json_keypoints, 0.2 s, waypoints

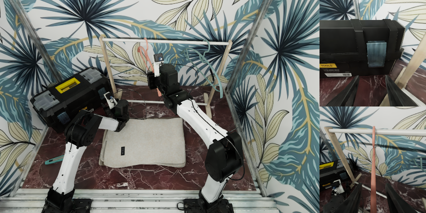R 490 -69 363, 92 34 -19, 35 -94 0, 48. L 549 221 75, 72 69 -11, 69 -72 0, 56. Camera -144 -86 884, 63 -1 -77, 0 -100 1
{"right": {"points": [380.0, -110.3, 386.2, 478.5, -37.4, 362.7, 502.2, -100.9, 362.9]}, "left": {"points": [463.1, 138.6, 87.9, 575.5, 193.7, 75.1, 523.3, 248.4, 75.4]}}

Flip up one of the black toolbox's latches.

{"right": {"points": [347.5, -123.6, 389.1, 445.4, -50.8, 363.4, 469.3, -114.7, 363.7]}, "left": {"points": [463.0, 138.7, 88.1, 575.5, 193.6, 75.4, 523.0, 248.7, 75.7]}}
